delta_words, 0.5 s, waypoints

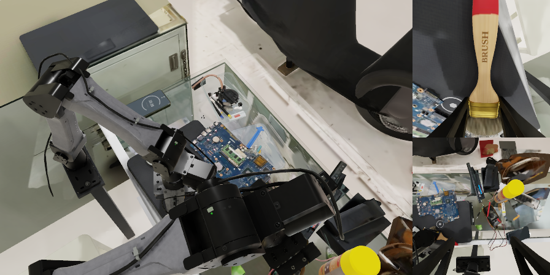R 132 549 158, 45 86 26, 53 -2 -85, 92. L -76 826 325, 0 100 1, -100 0 -10, 48. Camera 872, 0 85 52, 100 0 0

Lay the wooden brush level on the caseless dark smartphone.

L left 3 up 35 away 5 tipaway 0 close 16
